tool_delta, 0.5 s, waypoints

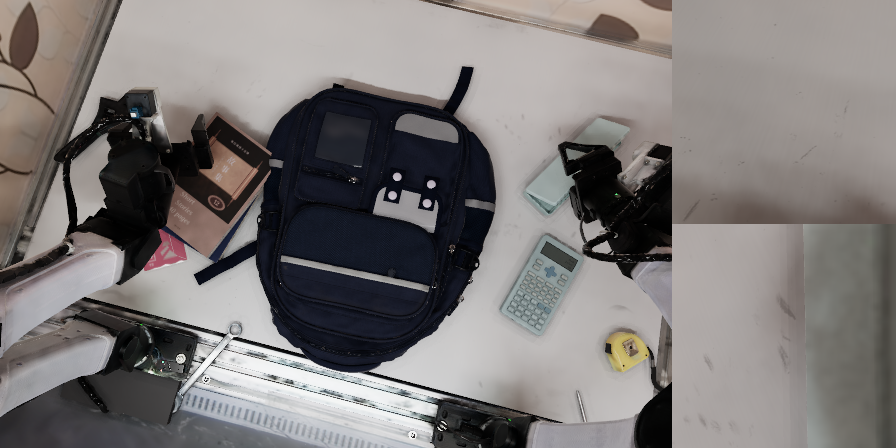R 396 696 220, -12 66 74, 48 69 -54, 70. L -265 653 276, -4 44 90, 100 6 2, 93. Camera 749, 0 99 17, 100 0 0

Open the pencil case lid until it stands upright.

R501499501500499500436 L500500500
